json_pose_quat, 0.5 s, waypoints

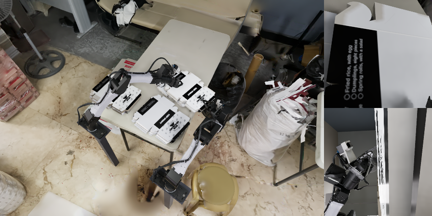R 569 -183 30, 27 96 -4, -4 -3 -100, 51. L 621 68 39, 70 -36 -61, -20 -93 31, 92. Camera -232 -437 1178, 44 33 -83, 60 -80 -1
{"right": {"position": [0.569, -0.183, 0.030], "rotation": [0.688, -0.713, 0.109, -0.086], "gripper": 0.051}, "left": {"position": [0.621, 0.068, 0.039], "rotation": [0.187, 0.898, -0.030, 0.398], "gripper": 0.092}}

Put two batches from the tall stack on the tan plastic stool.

{"right": {"position": [0.569, -0.183, 0.031], "rotation": [0.687, -0.714, 0.108, -0.081], "gripper": 0.000}, "left": {"position": [0.629, 0.114, 0.069], "rotation": [0.184, 0.897, -0.024, 0.401]}}
